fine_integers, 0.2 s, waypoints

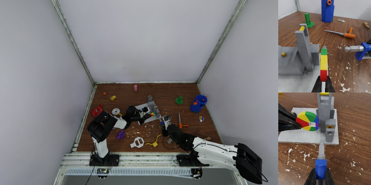R 223 -118 95, 77 31 -55, 36 -93 -2, 15. L 302 -18 88, 28 -90 -33, -95 -30 2, 8. Camera -130 49 910, 64 2 -77, 0 -100 -2
22273,-11817,9544,-25708,-4570,-13726,1543,30228,-1841,8832,17128,-12437,11988,805

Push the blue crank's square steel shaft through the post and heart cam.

22822,-12824,7718,-25287,-3777,-14311,0,30901,-2217,9333,17007,-12339,12309,0
